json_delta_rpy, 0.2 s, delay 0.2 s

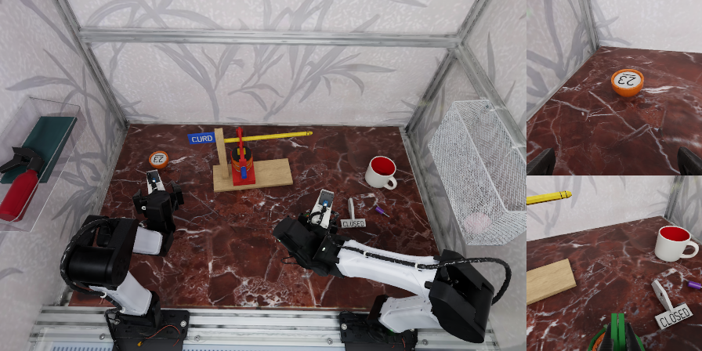R 275 -150 173, 90 -28 -34, -30 -95 -3, 9. L 380 348 96, 87 39 -30, 37 -92 -11, 96. Camera -146 6 945, 57 0 -82, 2 -100 1

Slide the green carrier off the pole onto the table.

{"right": {"rotation": {"roll": 0.1, "pitch": -0.1, "yaw": -0.1}, "grip": 0.00}}
